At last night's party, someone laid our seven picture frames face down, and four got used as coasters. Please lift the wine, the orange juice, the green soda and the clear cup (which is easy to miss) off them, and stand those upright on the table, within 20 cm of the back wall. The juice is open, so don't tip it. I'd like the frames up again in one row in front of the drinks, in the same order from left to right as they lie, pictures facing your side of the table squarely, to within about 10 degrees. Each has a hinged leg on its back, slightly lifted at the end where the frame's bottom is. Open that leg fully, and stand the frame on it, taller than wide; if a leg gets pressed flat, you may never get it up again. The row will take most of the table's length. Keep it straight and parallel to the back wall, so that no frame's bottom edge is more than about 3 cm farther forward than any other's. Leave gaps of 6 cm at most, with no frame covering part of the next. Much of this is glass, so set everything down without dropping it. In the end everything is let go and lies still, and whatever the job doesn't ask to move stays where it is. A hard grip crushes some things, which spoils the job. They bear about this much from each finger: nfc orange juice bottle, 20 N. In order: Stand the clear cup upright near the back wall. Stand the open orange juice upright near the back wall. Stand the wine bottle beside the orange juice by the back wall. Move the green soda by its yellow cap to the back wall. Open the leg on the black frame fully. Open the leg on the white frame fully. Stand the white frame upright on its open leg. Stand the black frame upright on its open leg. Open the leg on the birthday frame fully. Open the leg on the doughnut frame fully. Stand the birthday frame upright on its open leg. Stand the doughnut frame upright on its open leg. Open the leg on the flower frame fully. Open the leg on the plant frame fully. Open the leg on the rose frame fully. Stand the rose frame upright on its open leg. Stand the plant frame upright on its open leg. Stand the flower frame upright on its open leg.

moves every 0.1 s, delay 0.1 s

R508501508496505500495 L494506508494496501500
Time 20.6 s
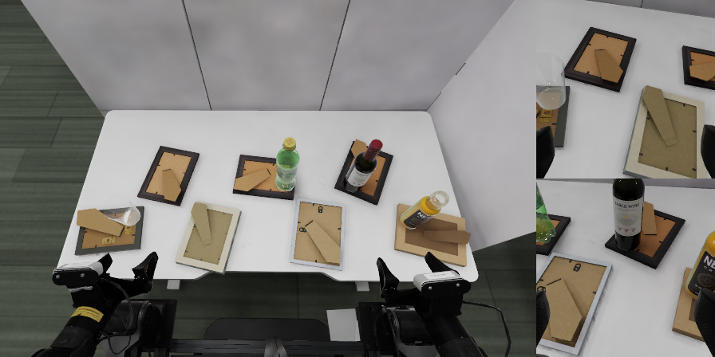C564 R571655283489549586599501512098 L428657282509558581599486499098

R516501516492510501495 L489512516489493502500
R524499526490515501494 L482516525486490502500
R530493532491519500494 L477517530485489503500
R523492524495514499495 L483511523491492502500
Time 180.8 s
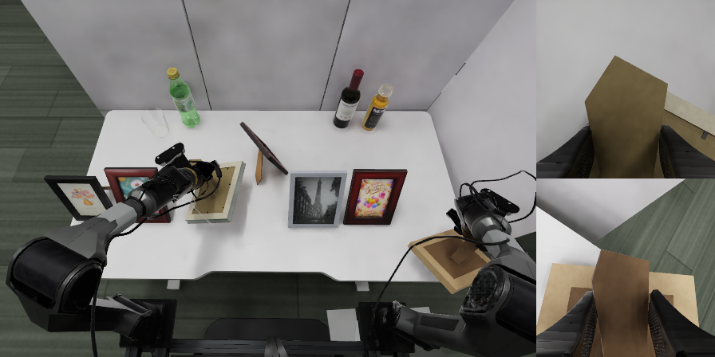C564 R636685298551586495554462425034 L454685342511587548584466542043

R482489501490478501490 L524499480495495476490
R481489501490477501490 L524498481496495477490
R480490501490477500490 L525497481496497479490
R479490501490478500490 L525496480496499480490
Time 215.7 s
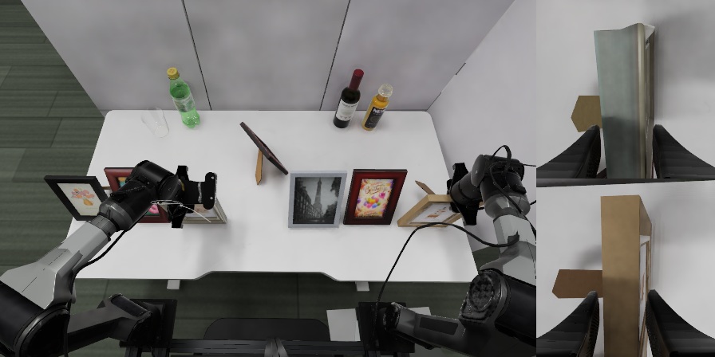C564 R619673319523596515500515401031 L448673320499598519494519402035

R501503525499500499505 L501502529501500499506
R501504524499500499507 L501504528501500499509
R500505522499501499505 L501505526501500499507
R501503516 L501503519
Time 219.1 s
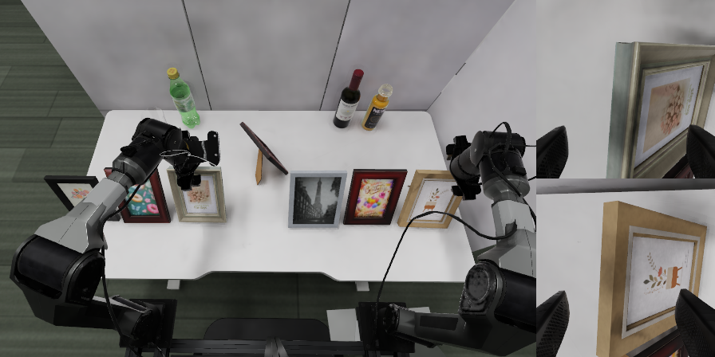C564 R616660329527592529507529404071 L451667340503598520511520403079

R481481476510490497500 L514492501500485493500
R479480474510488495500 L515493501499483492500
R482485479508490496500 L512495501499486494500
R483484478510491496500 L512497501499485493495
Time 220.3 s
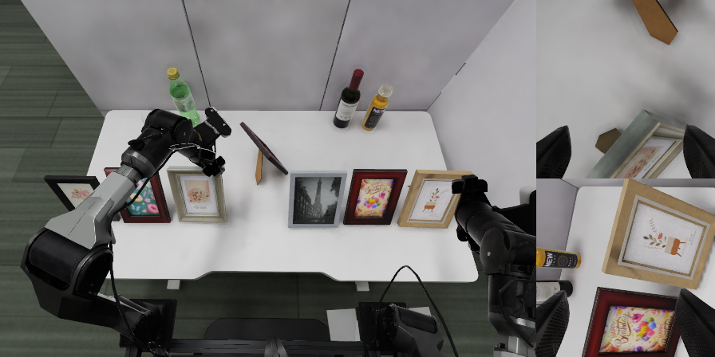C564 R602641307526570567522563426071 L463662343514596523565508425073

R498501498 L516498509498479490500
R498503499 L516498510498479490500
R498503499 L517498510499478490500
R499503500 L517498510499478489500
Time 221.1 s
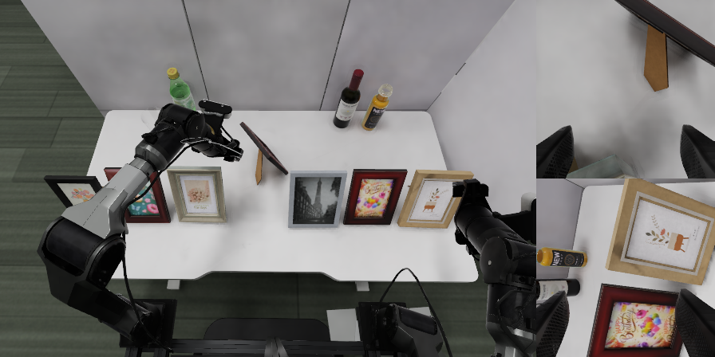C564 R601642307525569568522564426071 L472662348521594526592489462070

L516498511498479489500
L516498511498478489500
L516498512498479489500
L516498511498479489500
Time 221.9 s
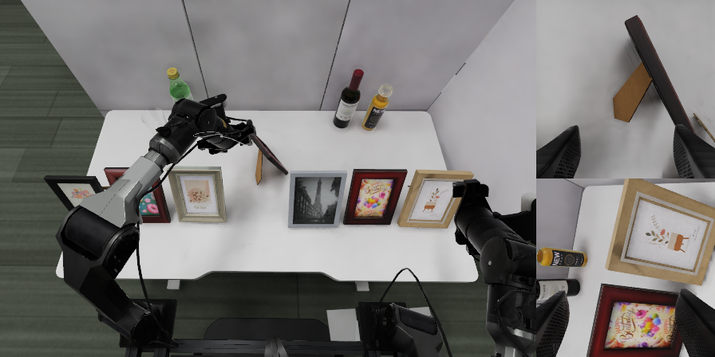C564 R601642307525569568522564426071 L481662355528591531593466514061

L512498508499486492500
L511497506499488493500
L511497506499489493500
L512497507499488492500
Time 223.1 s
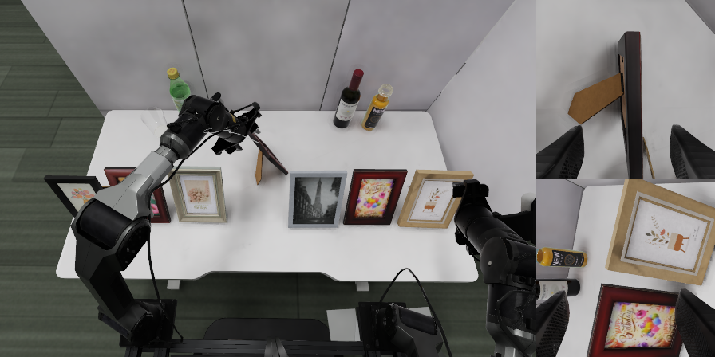C564 R601642307525569568522564426071 L488661360533588534575454547057

L504498501
L504498500
L503499500
hold
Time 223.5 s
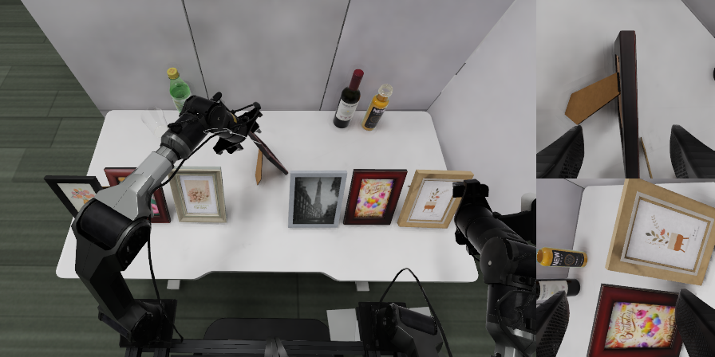C564 R601642307525569568522564426071 L489661360534587535575453546057

hold
hold
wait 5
L503509504500498500500
L507519507
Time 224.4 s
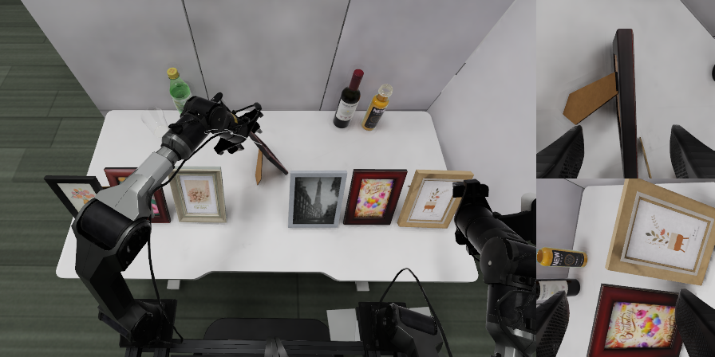C564 R601642307525569568522564426071 L489661360534587535575452546057

L511528511500498500490
L511535513499499501490
L507527510499499501495
L503519507499499501491
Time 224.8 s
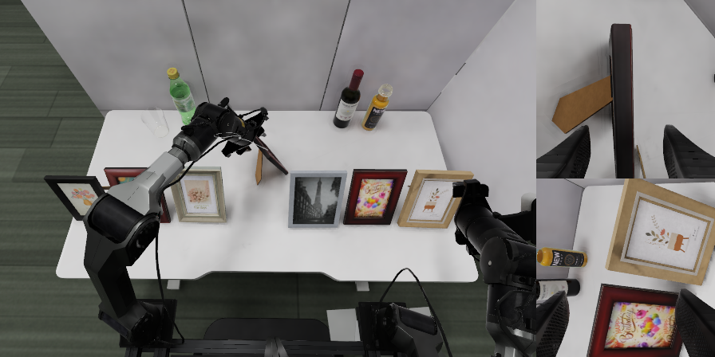C564 R601642307525569568522564426071 L493669363534587536574452547048

L502512506500500501491
L501508504500500501483
L501506503500500501486
L500503503500500501493
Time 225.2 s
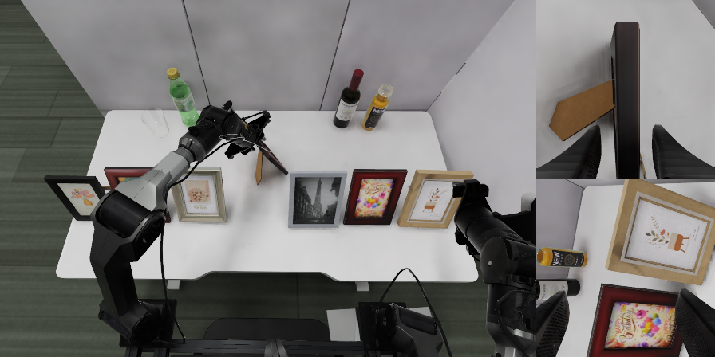C564 R601642307525569568522564426071 L493672364533587535574452548028

L500502503
L499502503
L499502502
L499501502500500500473
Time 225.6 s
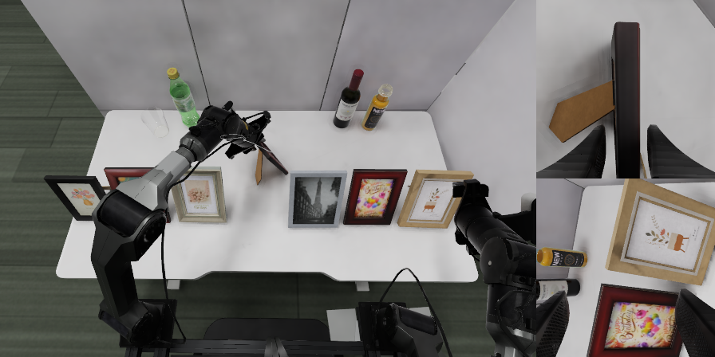C564 R601642307525569568522564426071 L493673364533588535574453548027

L500501501500500500473
L500501501500500500486
L499499501501500500487
L499499500501500500487
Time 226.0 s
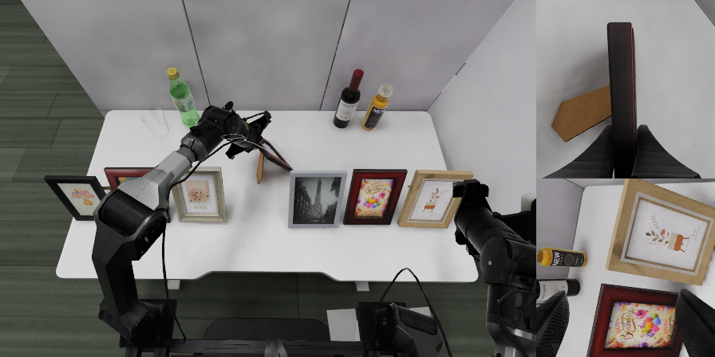C564 R601642307525569568522564426071 L494673364533588535574453548014

L501500502
L503501503502500498490
L508502504503500497490
L513502506504500496490
L515503506503500496490
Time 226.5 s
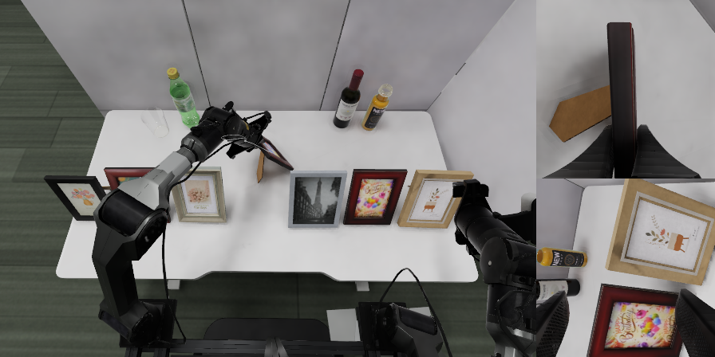C564 R601642307525569568522564426071 L495673365534586537573451547014

L515503505503500496490
L512502504503500496490
L510502504503501496490
L510501504503500496490
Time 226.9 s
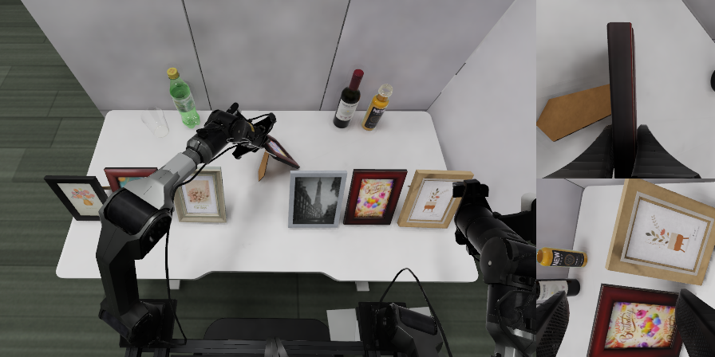C564 R601642307525569568522564426071 L498675366536585539572448546014

L511502503502501496490
L511502503502500497490
L511502502502500496490
L511503501503500495490
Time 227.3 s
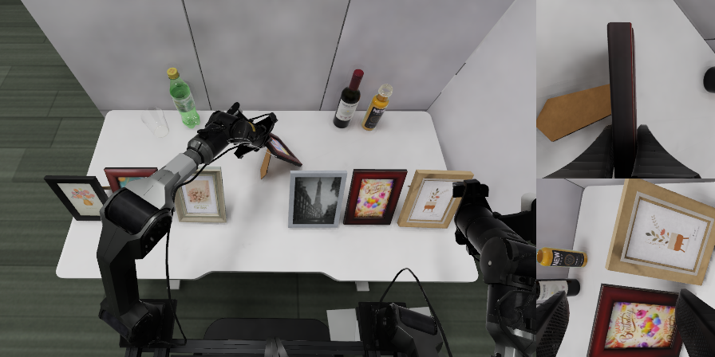C564 R601642307525569568522564426071 L500674367539583541571445545014

L509503501502500496490
L507504500501500497490
L506504499
L506504498
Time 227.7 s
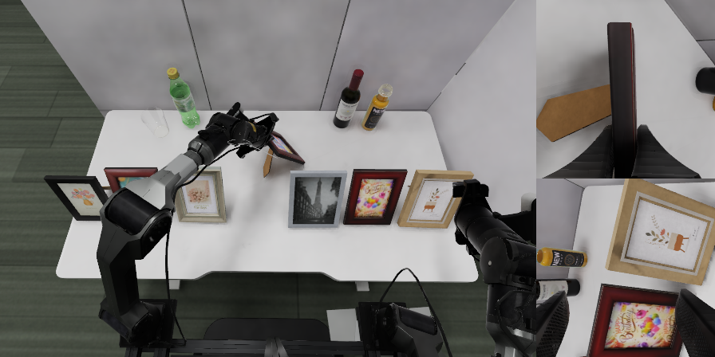C564 R601642307525569568522564426071 L501674368540581543569443544014

L506504498
L505504498
L504504498
L503504498
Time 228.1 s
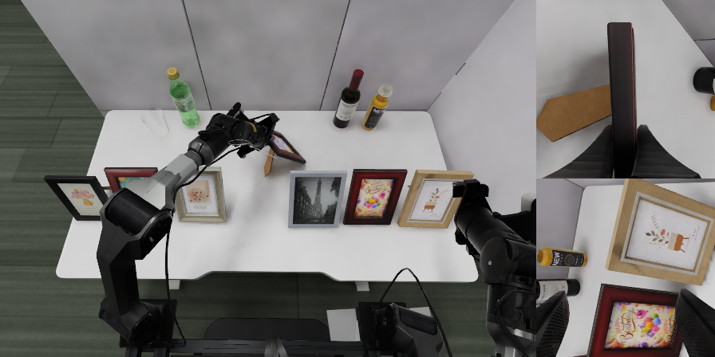C564 R601642307525569568522564426071 L502674368541580543568441543014

L502504498
L502504498
L501504498
L501504498
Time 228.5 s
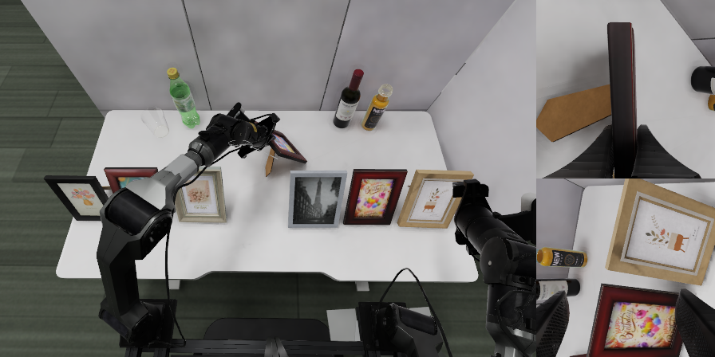C564 R601642307525569568522564426071 L502674368542580544568441543014

L501504498
L501504498
L501503498
L500503498
L500503498
L500503499
L500503499
L500503499
L500503499
L500503499
L500503499
L500502499
L500503499
L500497499
L500491498
L500483498
L500476498
L493469495502504503490
L485461495507508506490
L480452496512513509490
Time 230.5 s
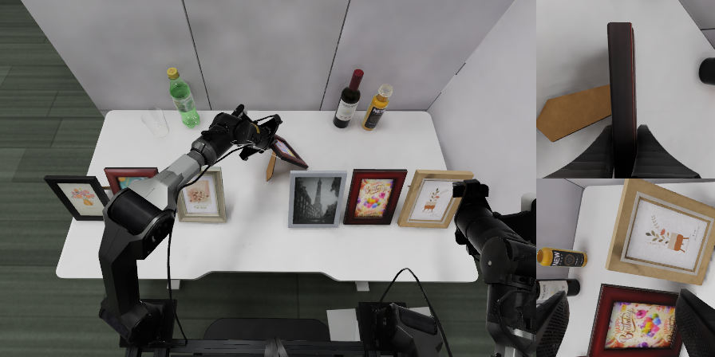C564 R601642307525569568522564426071 L503674364540583538572445543014

L477445497516516511490
L477442498519517511490
L478444499520517511490
L481446499520517511490
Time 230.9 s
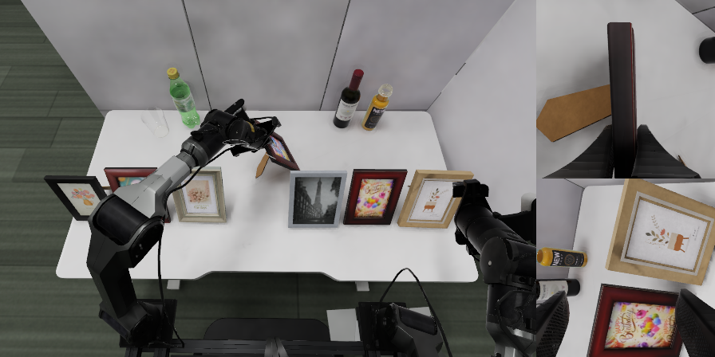C564 R601642307525569568522564426071 L499666361539583539584450522014

L483447499520517511490
L486447497520518511490
L488447494520518511490
L490446492520518511490
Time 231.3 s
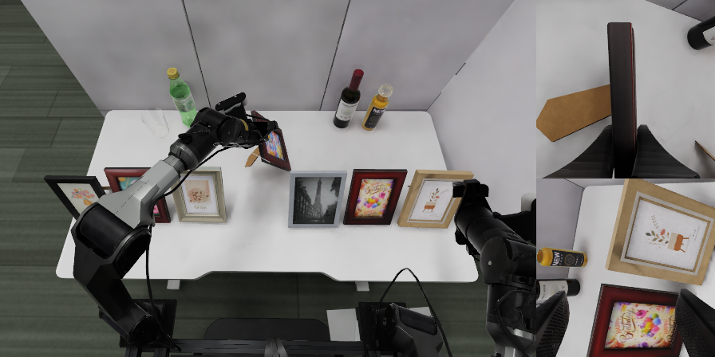C564 R601642307525569568522564426071 L496659358539581543591458498014

L491446490520518511490
L491445488520518510490
L491445486520518510490
L491446483520518510490
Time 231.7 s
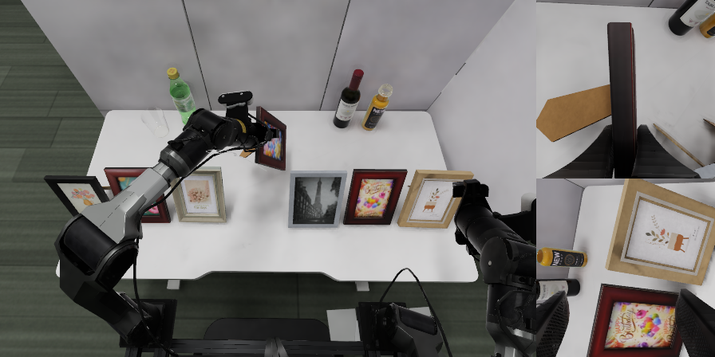C564 R601642307525569568522564426071 L496651353540579546591469473014

L491446481520519510490
L490447478519519510490
L490448476519519509490
L488450472518518509490
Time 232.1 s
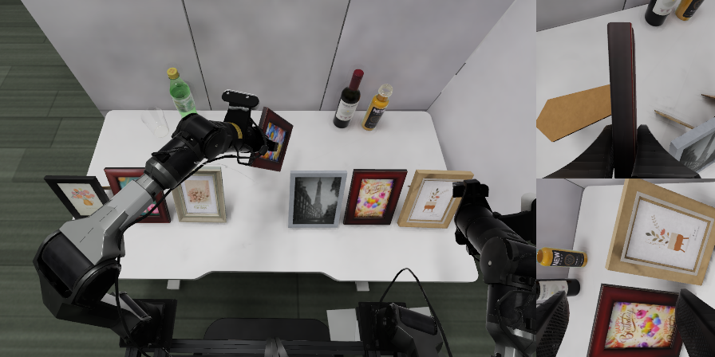C564 R601642307525569568522564426071 L496642344543577546584484449014

L487452470518518509490
L486455468517519510490
L485457467517519510490
L483462466516519510490
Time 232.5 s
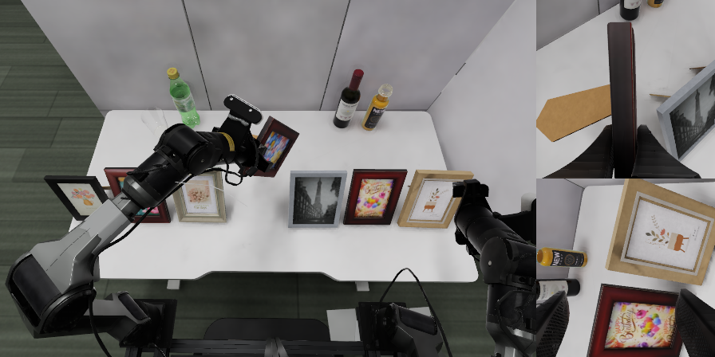C564 R601642307525569568522564426071 L494636333546577545571499430014

L482466465515519510490
L481472466514519511490
L481476466513519511490
L481483468511519511490
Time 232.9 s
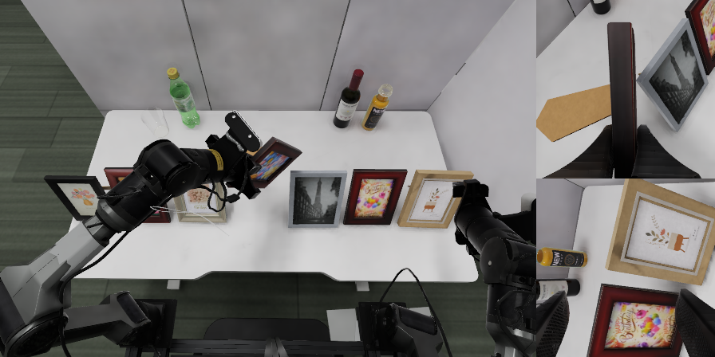C564 R601642307525569568522564426071 L491633321546579540552513415014

L481488470510519512490
L483496475508518513490
L485502478506517513490
L488511485504516514490
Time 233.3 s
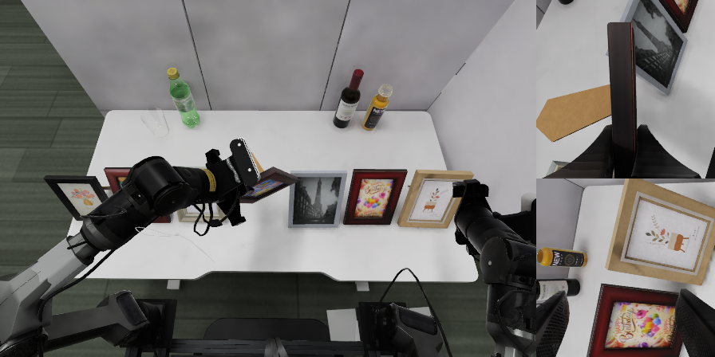C564 R601642307525569568522564426071 L488638310542585532528521406014

L490517490503515515490
L494521498502513515490
L497526504500511515490
L497522507500508512490
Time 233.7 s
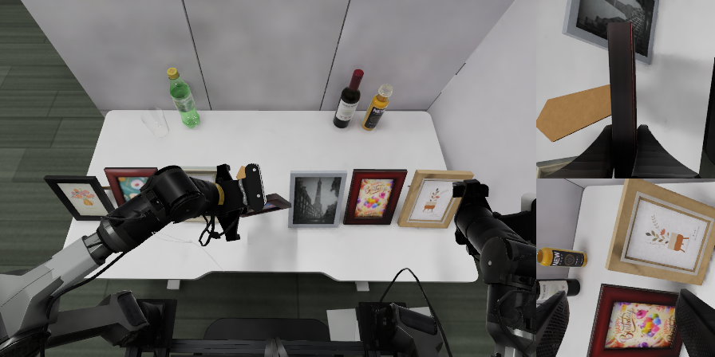C564 R601642307525569568522564426071 L487649306531592522509521403014

L498520509500506510490
L498517511501504509490
L498513512502504508490
L498509513503503506490
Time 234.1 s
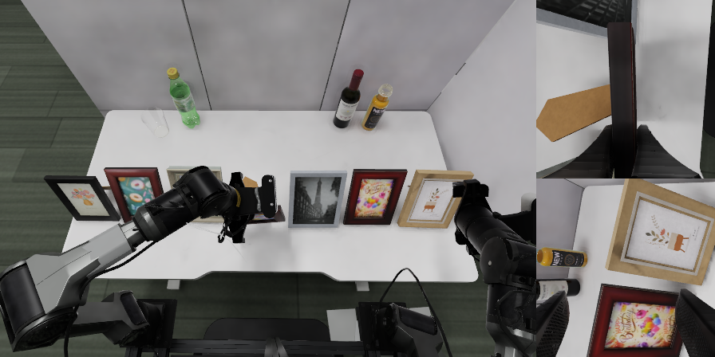C564 R601642307525569568522564426071 L488661307520597515500516401014

L498499512504502503490
L498496512504502501490
L498495512504501501490
L499495513505501501490
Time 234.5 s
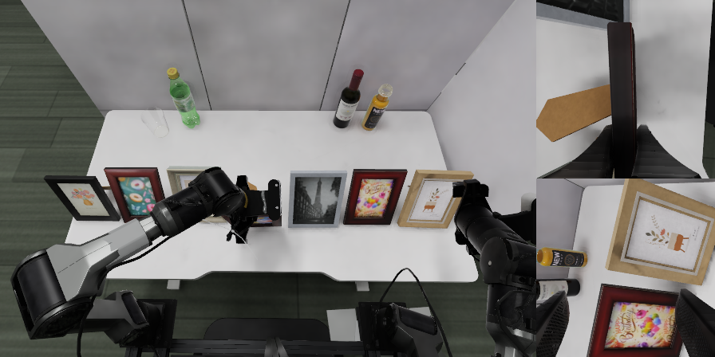C564 R601642307525569568522564426071 L488666307516598513497514401014

L498495513505501501490
L498493512505501501490
L498493512504501501490
L498493512504501501490
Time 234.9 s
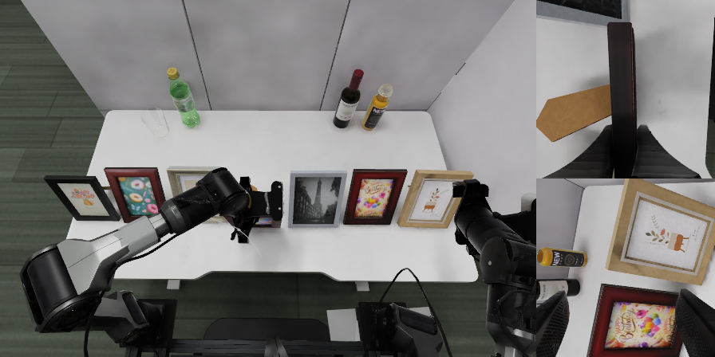C564 R601642307525569568522564426071 L488669308513598512496512401014

L498492512504501500490
L498488512505501499490
L498485512506500498490
L498484512506500498490
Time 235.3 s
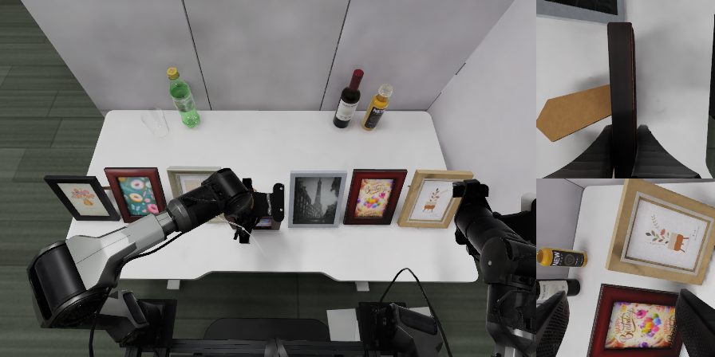C564 R601642307525569568522564426071 L488671308511599511495511401014

L497484511506500498490
L497485511505500499490
L497485511505500499490
L497485510505500498490
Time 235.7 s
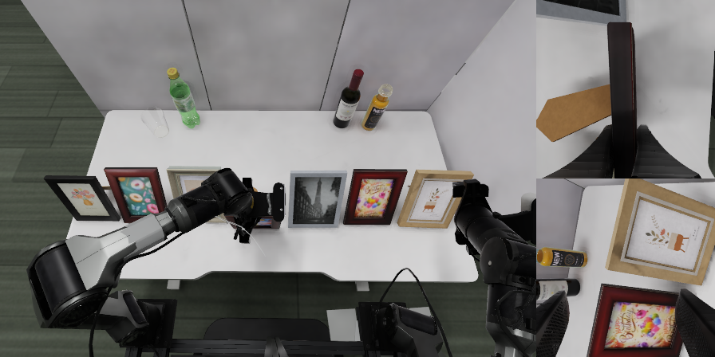C564 R601642307525569568522564426071 L489670309511599512494513401014

L497488507503500499490
L498491504
L498495502
L498498500
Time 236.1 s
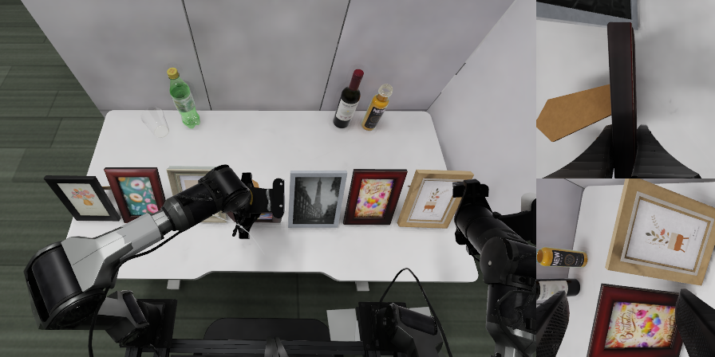C564 R601642307525569568522564426071 L489667311513598515494516401014

hold
hold
hold
hold
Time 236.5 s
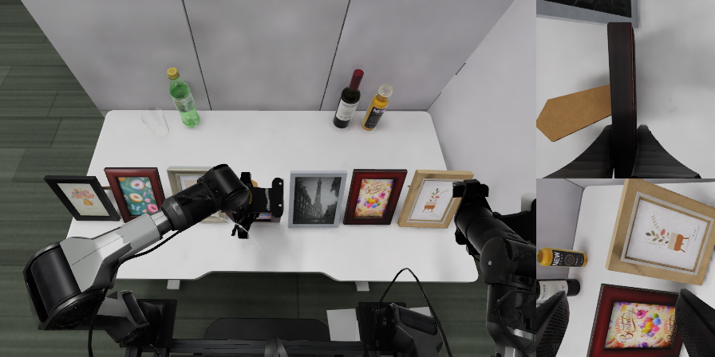C564 R601642307525569568522564426071 L488667311512598515494516401014

hold
L500506500
L500513499
L501516499
L501517500
L502512501501500499514
L502509501501500499506
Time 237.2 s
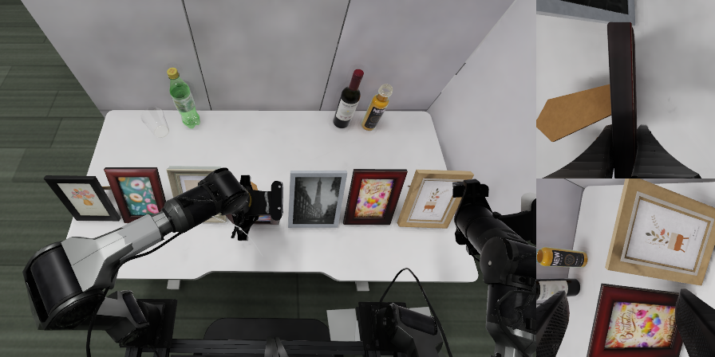C564 R601642307525569568522564426071 L488670310512598515494516401015

L502506501
L500507499
L500507499
L500507499
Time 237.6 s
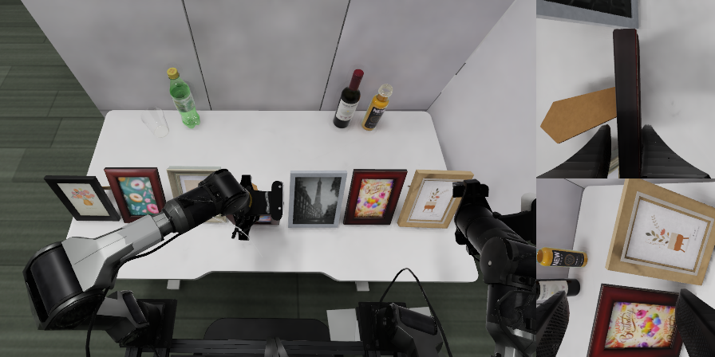C564 R601642307525569568522564426071 L488671311514598516494517402020

L500505499
L499504507499499502500
L499502515
L499501522499499502506
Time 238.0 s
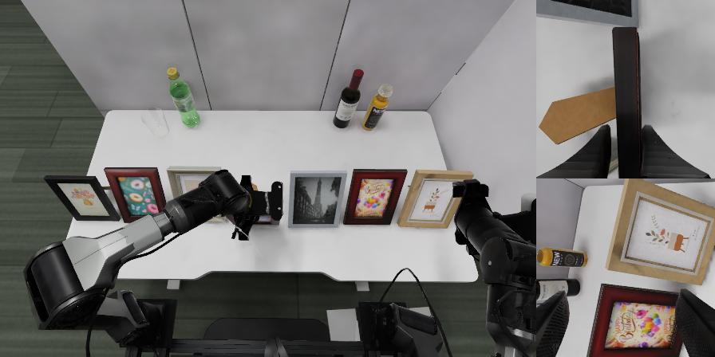C564 R601642307525569568522564426071 L489671313513598516495517402020

L499501525499500503506
L498503525499501503508
L498505525499501502505
L498506525498501502507
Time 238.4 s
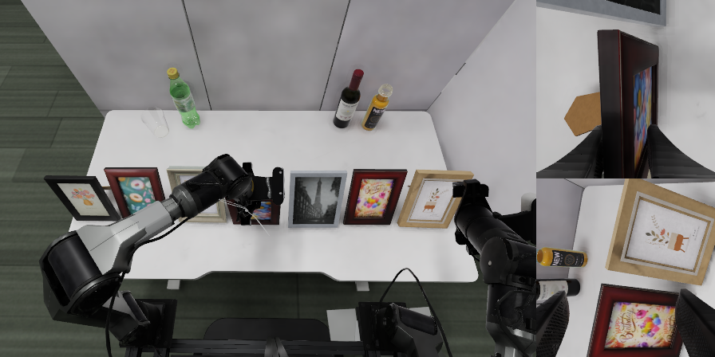C564 R601642307525569568522564426071 L489671321512598518495518402028

L499507525498501502505
L500509523498500501508
L500510520497500501506
L501508513
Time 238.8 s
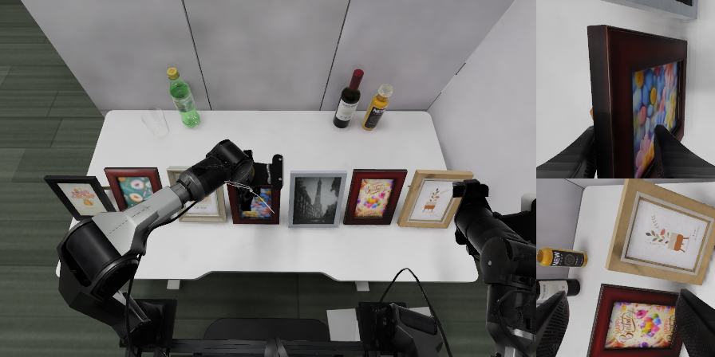C564 R601642307525569568522564426071 L488673330511598519495519402037

L501509510497501500515
L501509507497501500515
L501509506498501500507
L502508505
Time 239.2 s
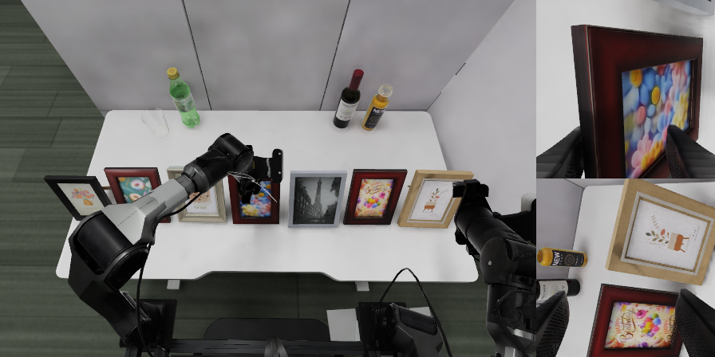C564 R601642307525569568522564426071 L488676335510598518495518402053

L503508505498500499505
L503508506498500500505
L503508506
L503506507
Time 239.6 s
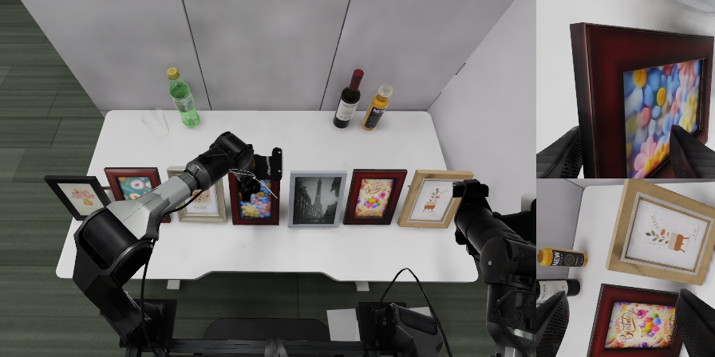C564 R601642307525569568522564426071 L488678337510598517495518402057

L503504505
L503503503
L503502501
L503502500
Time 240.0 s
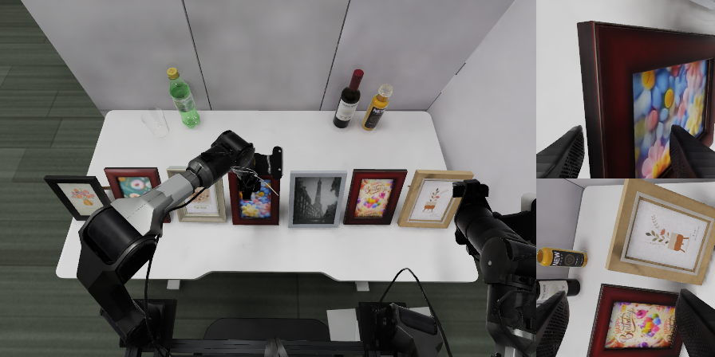C564 R601642307525569568522564426071 L488679338509598517494517402057

L503502500
L503502500
L503501500
hold
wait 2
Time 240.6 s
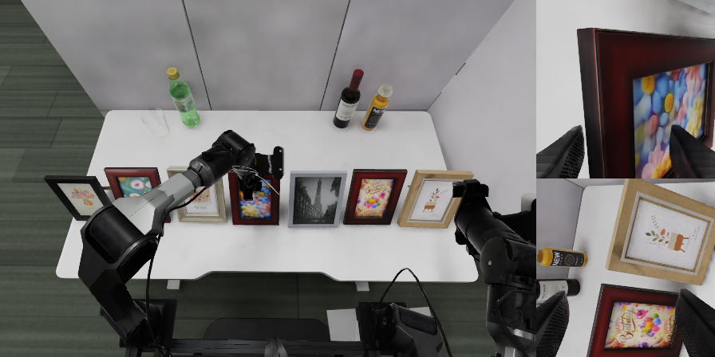C564 R601642307525569568522564426071 L489679338510598516495517402057

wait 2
L499489500502500500507
L499478500504500500507
L499468500506500500510
L497461499508500500507
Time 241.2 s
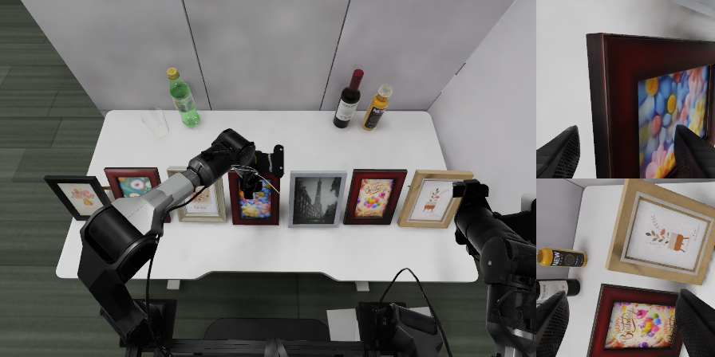C564 R601642307525569568522564426071 L489676339512598519495520402066

L489461485508499498500
L480464471507498495500
L476469465507498493500
L477474466507497492500
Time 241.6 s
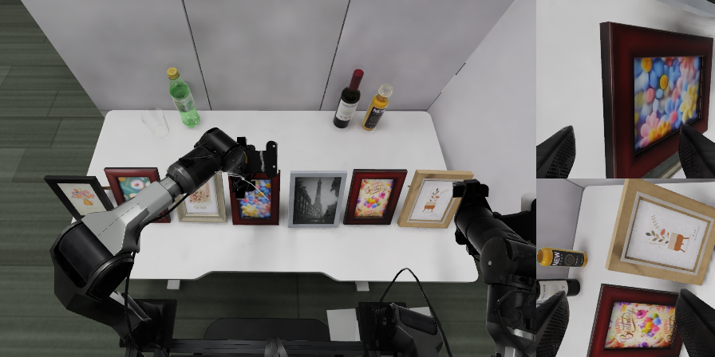C564 R601642307525569568522564426071 L483664332515595526497527404069

L480477469507497492500
L481478468507497491500
L480478467507497490500
L481479467507497489500
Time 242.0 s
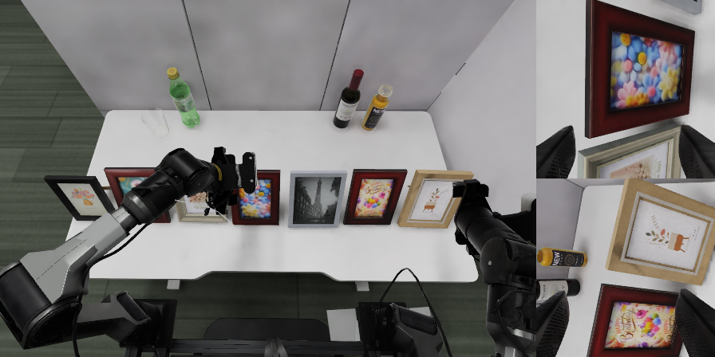C564 R601642307525569568522564426071 L475656322523591534503534406069

L481480467507497488500
L482481468507497488500
L483483471507497489500
L487487478506497492500
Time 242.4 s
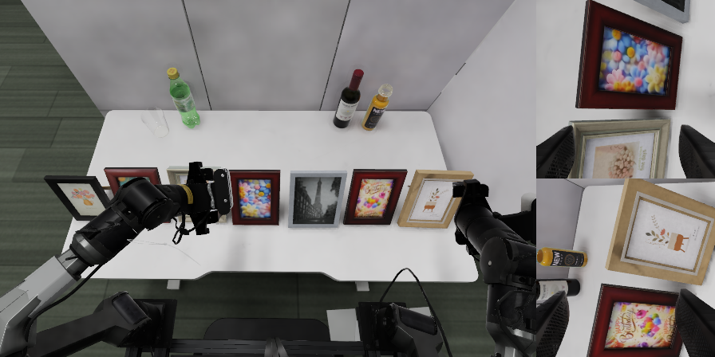C564 R601642307525569568522564426071 L469650312532585541509540409069

L489489482505497493500
L491491485504498493500
L491492486504498494500
L493494488503499495500
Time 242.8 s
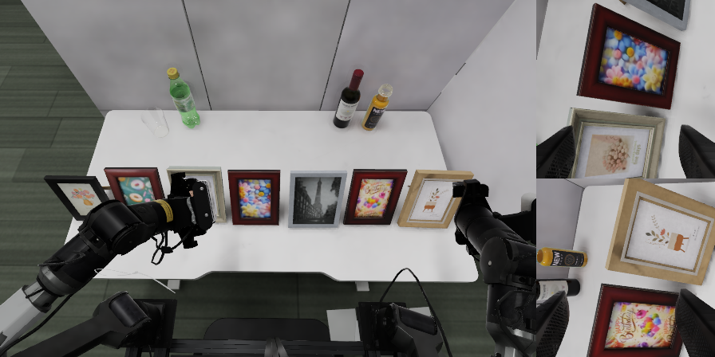C564 R601642307525569568522564426071 L465647307537581545515543411069

L494495490503499495500
L495496492502499496500
L496496492502499496500
L495496492502499496500
